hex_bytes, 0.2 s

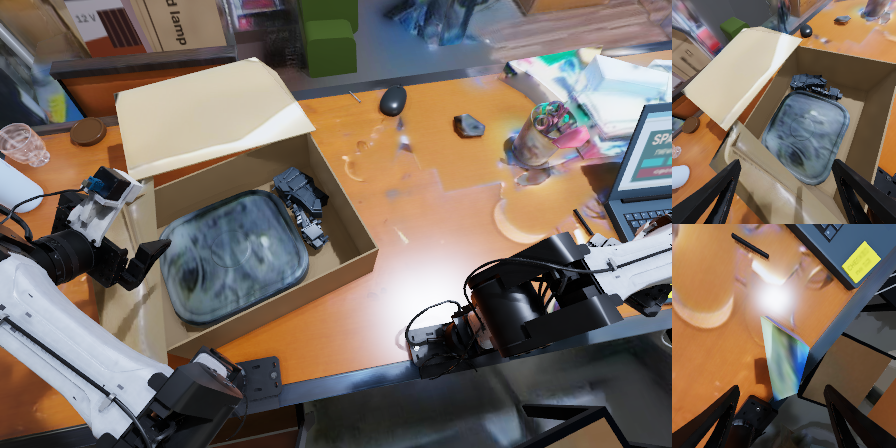R 479 640 191, 17 98 13, 71 -3 -70, 89. L -292 493 229, 30 69 66, 81 19 -56, 94. Camera 783, 0 90 43, 100 0 0

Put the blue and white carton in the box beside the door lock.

7F784C8047F58038120CE800800800800800800001
